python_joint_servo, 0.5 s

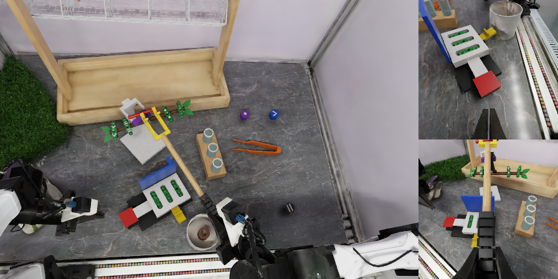R joints 96 42 42 -45 51 39, 114 -101 227, 74 50 -44, 55 -84 -3, 20. L joints 11 75 33 -64 56 111, 151 190 93, -1 -84 -55, -100 1 0, 0. Camera 5 -6 865, 42 -13 -90, -6 -99 11
right.servo_j([1.668, 0.729, 0.730, -0.781, 0.890, 0.689])
right.gripper.move(0.020)
left.servo_j([0.187, 1.316, 0.578, -1.116, 0.971, 1.931])
left.gripper.move(0.000)

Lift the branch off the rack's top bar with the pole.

right.servo_j([1.674, 0.735, 0.739, -0.801, 0.911, 0.687])
right.gripper.move(0.000)
